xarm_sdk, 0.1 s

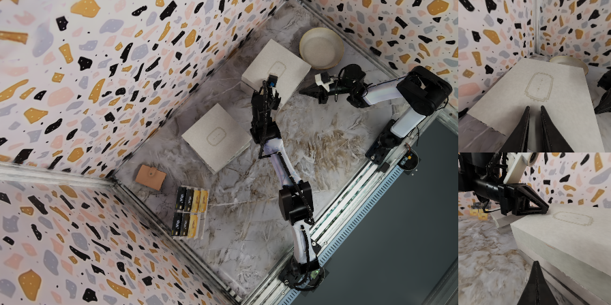R 396 -223 103, 73 67 -17, 66 -74 -8, 0. L 510 -152 145, 36 -88 -32, -93 -38 0, 17. Camera 367 282 1164, 10 -13 -99, -79 -62 0
right.set_servo_cartesian([395.6, -222.9, 102.6, -155.3, -79.3, 17.5])
right.set_gripper_position(0)
left.set_servo_cartesian([510.0, -151.5, 144.6, -179.5, -71.1, -68.2])
left.set_gripper_position(152)

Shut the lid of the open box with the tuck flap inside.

right.set_servo_cartesian([395.7, -222.9, 102.7, -155.5, -79.4, 17.7])
left.set_servo_cartesian([507.2, -151.4, 130.6, -182.8, -68.8, -65.2])
left.set_gripper_position(147)
